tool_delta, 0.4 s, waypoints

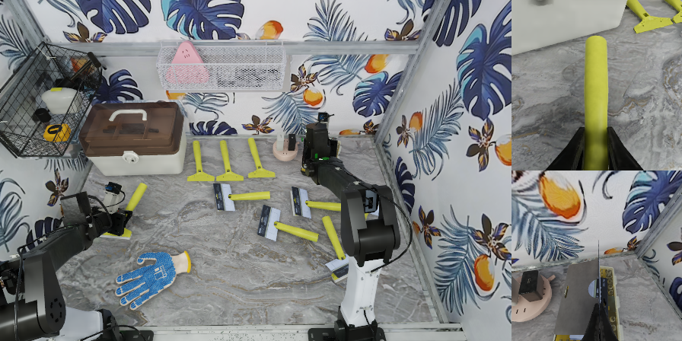R 231 714 702, 34 41 85, 94 -18 -29, 1. L -405 811 477, 21 68 70, 96 0 -29, 23. Camera 883, 0 78 63, 100 0 0

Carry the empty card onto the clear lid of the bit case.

R476502513493498491499 L484444508503500496477
